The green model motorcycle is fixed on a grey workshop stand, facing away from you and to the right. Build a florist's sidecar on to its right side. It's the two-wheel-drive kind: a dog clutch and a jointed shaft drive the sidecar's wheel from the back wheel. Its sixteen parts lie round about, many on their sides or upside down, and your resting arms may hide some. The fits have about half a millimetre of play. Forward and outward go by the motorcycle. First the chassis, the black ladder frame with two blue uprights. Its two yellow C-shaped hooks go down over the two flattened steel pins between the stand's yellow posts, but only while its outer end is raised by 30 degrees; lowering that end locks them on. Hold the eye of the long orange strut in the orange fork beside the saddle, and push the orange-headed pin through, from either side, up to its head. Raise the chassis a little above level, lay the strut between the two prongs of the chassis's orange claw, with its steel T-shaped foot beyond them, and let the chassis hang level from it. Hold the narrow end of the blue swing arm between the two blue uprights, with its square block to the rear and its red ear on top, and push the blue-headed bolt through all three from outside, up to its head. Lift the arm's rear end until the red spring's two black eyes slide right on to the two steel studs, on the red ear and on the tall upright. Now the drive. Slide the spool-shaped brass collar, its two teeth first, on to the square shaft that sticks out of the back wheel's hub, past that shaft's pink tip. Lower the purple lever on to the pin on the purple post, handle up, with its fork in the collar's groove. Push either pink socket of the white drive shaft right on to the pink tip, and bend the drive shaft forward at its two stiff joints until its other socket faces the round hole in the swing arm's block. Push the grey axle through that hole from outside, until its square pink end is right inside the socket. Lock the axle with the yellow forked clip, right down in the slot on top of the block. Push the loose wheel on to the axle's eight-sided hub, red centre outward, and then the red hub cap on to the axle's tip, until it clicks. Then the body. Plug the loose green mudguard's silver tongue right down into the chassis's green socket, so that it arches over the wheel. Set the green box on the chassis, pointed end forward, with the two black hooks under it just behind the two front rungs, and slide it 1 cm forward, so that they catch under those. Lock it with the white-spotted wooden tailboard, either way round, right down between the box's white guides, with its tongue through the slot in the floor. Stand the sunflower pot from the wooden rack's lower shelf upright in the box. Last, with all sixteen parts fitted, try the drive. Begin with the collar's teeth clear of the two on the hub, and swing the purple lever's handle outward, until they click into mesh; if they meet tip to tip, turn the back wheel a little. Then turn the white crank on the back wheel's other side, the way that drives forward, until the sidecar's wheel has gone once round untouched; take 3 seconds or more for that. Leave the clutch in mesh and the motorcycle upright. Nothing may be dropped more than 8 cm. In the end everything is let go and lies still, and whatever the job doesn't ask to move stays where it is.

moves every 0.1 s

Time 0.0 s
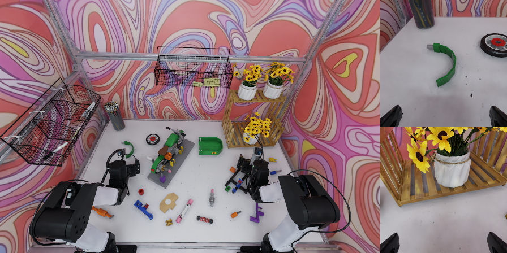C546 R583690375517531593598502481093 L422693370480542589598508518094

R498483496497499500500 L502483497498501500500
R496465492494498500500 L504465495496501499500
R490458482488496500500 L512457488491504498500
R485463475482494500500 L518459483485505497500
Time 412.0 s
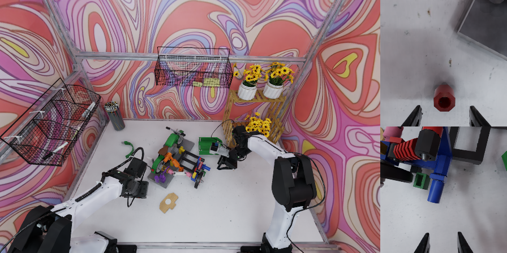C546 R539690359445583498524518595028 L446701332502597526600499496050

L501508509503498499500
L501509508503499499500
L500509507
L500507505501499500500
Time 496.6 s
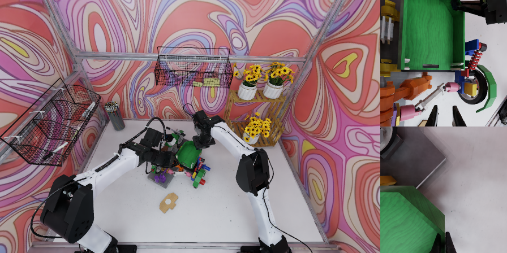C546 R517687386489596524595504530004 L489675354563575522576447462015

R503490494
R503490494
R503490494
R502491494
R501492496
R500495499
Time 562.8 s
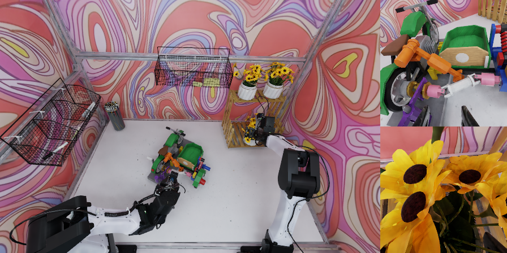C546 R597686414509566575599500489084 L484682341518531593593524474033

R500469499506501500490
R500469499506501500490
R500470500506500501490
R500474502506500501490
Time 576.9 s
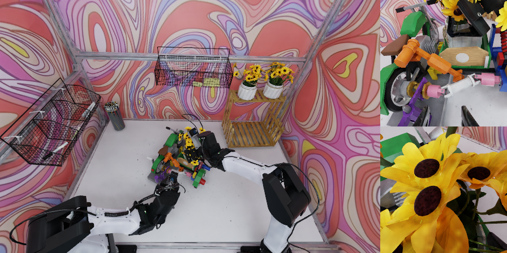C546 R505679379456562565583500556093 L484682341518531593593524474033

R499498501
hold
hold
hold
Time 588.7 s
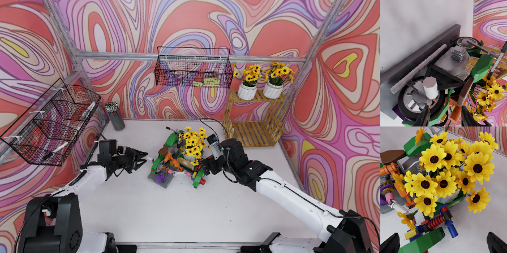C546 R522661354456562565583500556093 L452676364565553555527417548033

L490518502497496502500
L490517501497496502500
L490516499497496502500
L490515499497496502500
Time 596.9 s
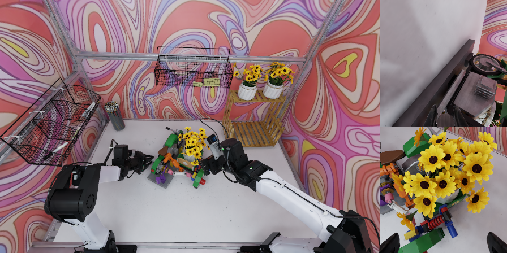C546 R522661354456562565583500556093 L455696374562552559526416547017

L491515477494500501500
L492510479495500501500
L494502484497500500500
L494498487
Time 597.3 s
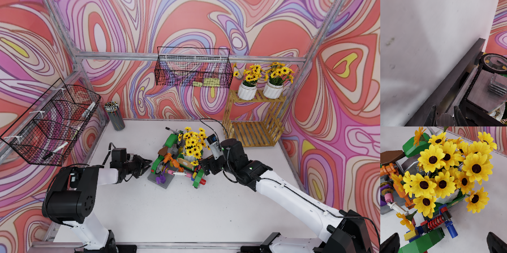C546 R522661354456562565583500556093 L453699370561555556528418550017

L495497489
L497497491
L498497494
L499497495
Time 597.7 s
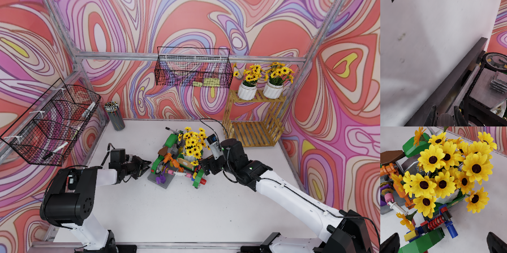C546 R522661354456562565583500556093 L452699368561556556528419551017

L499497496
L499497496
L499497497
L500497498
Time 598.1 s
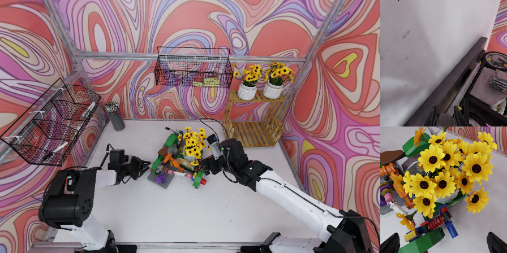C546 R522661354456562565583500556093 L452699367561556556528419551017

L501498499
L501498500
L501498501
L501498501
L501498501
L501498501
L501498501
L501498501
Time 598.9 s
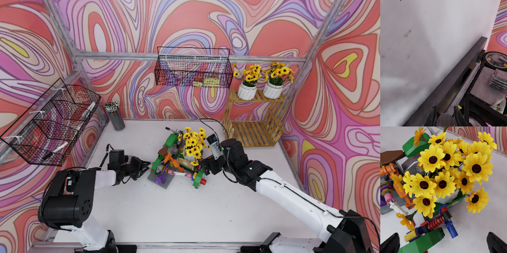C546 R522661354456562565583500556093 L452699367561556556527419551017

hold
L501498501
L500497497
L499496493499500500500
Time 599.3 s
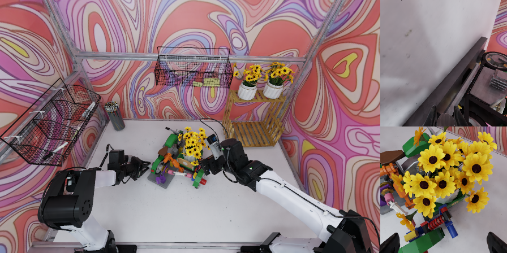C546 R522661354456562565583500556093 L452699367561556556527419552017

L498494491
L498491491
L499489494
L500488496499501499500
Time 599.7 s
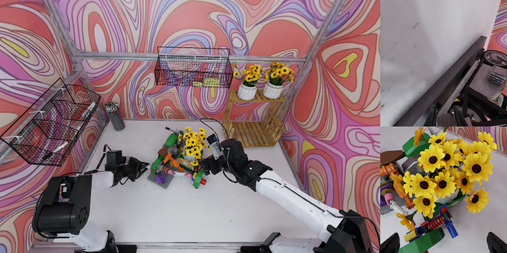C546 R522661354456562565583500556093 L450696364560557556527420553017

L500486499
L501484501
L502483503
L503482505501501499500
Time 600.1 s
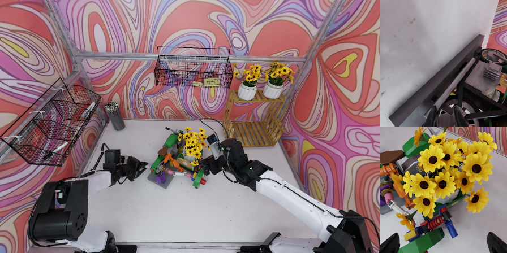C546 R522661354456562565583500556093 L450693363560558555527420554017

L503481508
L503481510
L504482512503500499500
L504482514503500499500
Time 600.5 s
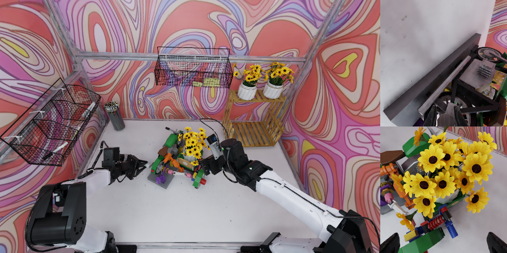C546 R522661354456562565583500556093 L450690363561558555527420554017

L505483516504500499500
L506484517504499499500
L506488517503499500500
L505492517
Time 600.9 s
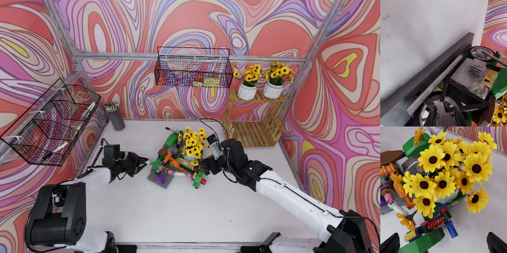C546 R522661354456562565583500556093 L451687366562556555526419553017

L506494518
L506495519
L506497518
L506498519
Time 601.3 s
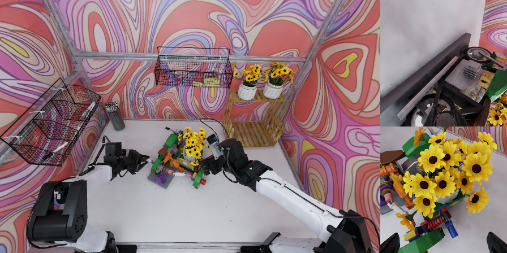C546 R522661354456562565583500556093 L452686368562556555526419552017

L505499517
L506501517
L506503517
L506503516
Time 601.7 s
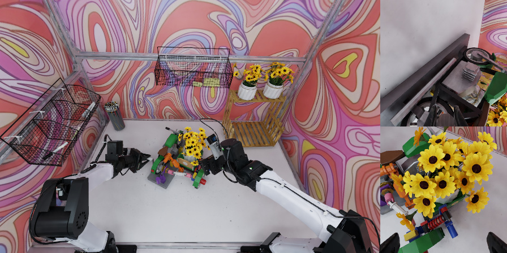C546 R522661354456562565583500556093 L453686370562555555526419552017

L505503514
L504503512
L503503511
L503502511
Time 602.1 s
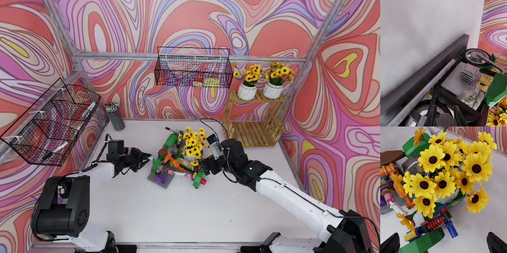C546 R522661354456562565583500556093 L454686371562555555526419552017

L502502509
L501501506
L500500504
L499499503
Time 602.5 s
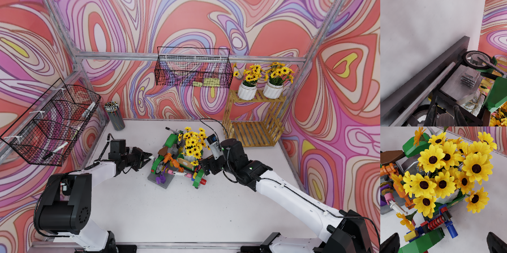C546 R522661354456562565583500556093 L455687373561556556526419552017

L499499502
L499498502
L499498502
L499498502
L499498502
L499498502
L499498502
L499498502
L499498502
L500499505502500500500
L502501509503500500500
L502504511503500500500
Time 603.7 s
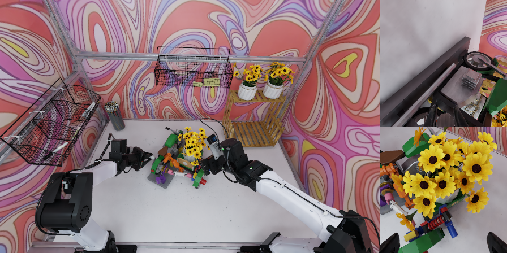C546 R522661354456562565583500556093 L455688374561556556526419553017

L502505511504500500500
L502506509504500500500
L501507508504500500500
L501509506504500500500
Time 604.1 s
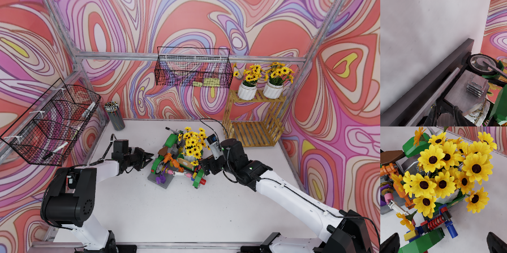C546 R522661354456562565583500556093 L456691375561557555527420553017

L500511505505500500500
L500511503505499500500
L499512502505499500500
L499513499504500500500
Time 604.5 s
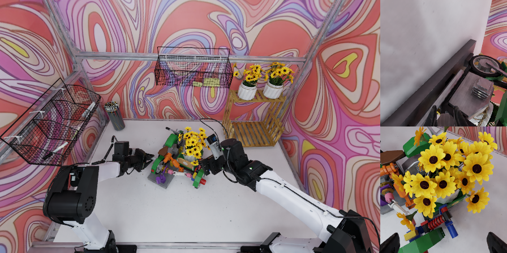C546 R522661354456562565583500556093 L456694375562555556526418552017

L498516497
L497518494
L496519492499499501500
L494519489
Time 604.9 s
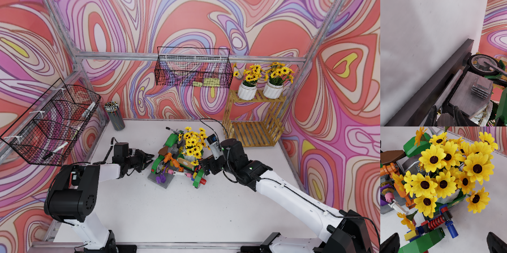C546 R522661354456562565583500556093 L456694375563552558525416548017

L493520487497499502500
L492521484496499502500
L491521482495499502500
L491521481494500503500
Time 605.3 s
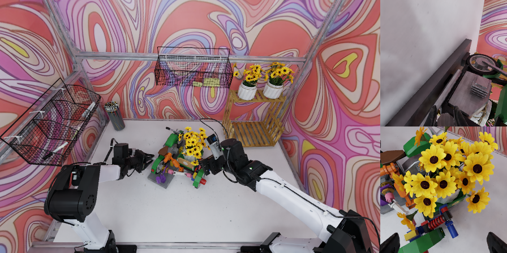C546 R522661354456562565583500556093 L456694375563550559525415546017

L491522478494500503500
L489522476493499503500
L489522475493499503500
L489522475492500503500
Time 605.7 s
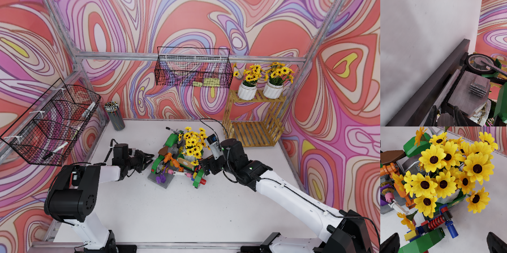C546 R522661354456562565583500556093 L456694376563549560524414545017

L489522475491500503500
L489523475491500503500
L489523475491500503500
L489523475491500503500
L489523475491500503500
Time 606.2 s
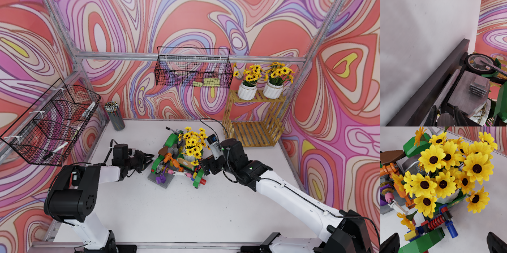C546 R522661354456562565583500556093 L456694375563549560524414544017

L490522476491500503500
L490522477490500503500
L490522477490500503500
L490522477490500503500
L490523477490500503500
L490522477490500503500
L490522477490500503500
L490522477490500503500
L490522477490500503500
L490522477490500503500
L500500500500500500500
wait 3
L498508496495500502500
L498515493490500503500
L498515492490499503500
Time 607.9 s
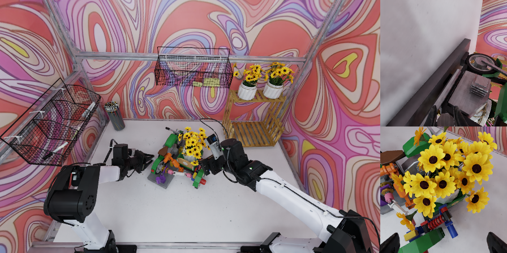C546 R522661354456562565583500556093 L456694375563550559525415546017

L498516492492499503500
L497517492494499502500
L496518491494499502500
L496519490494499502500
L496520488494499502500
L496521487494499502500
L495522486493499502500
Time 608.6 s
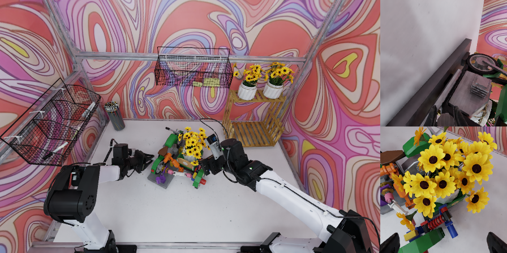C546 R522661354456562565583500556093 L456694375563550559525415546017

L494522485493499502500
L494522484493500503500
L493522483492500503500
L492522481492500503500
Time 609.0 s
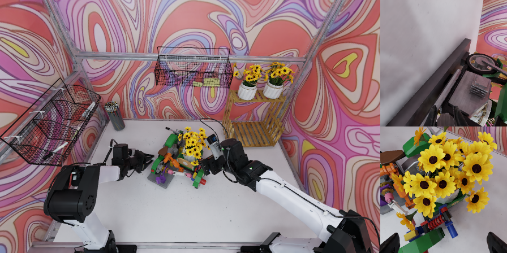C546 R522661354456562565583500556093 L456694375563550559525414545017

L491522480492500503500
L490522478492500503500
L489522476492500503500
L488522474492500503500
L488522473491499503500
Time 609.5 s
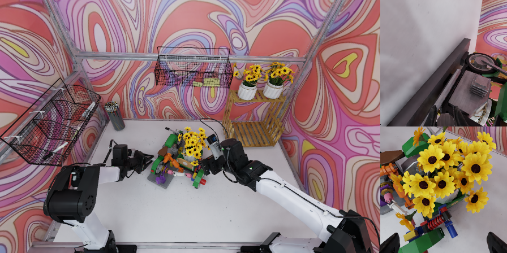C546 R522661354456562565583500556093 L455694374563549560524414545017

L488522474491499503500
L489522476491500503500
L490522478491500503500
L490522478491500503500
L490522478491500503500
L490522478491500503500
L490521478491500503500
L490522478491500503500
L490522478491500503500
L490521478491500503500
L490522478491500503500
L490522478491500503500
L490522478491500503500
L500500500500500500500
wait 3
L498510495496499501500
L497519490492499501500
L496526486490498501500
L495531483488498501500
L495534480487498501500
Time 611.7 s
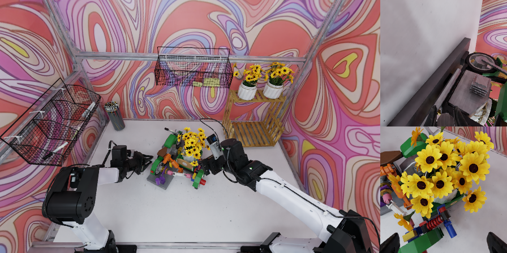C546 R522661354456562565583500556093 L455694374563549560524414545017

L495537478486498501500
L495537477487499501500
L494535477487499501500
L495534477488499501500
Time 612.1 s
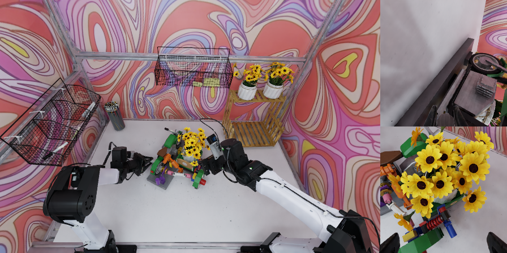C546 R522661354456562565583500556093 L454696373563550560524414545017

L495531478488499500500
L496525482491499500500
L497520486493500500500
L498513490496500500500
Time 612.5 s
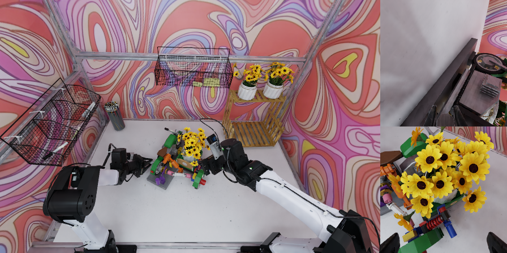C546 R522661354456562565583500556093 L454698372563550560524415546017

L498507494499500500500
L498505495500500500500
L498504496501501500500
L498504496
L498504496
L498504496
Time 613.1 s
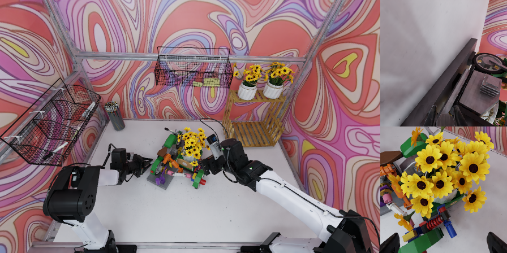C546 R522661354456562565583500556093 L454698372563550560524415546017

L498504496
L498504496
L499503497
L499502498
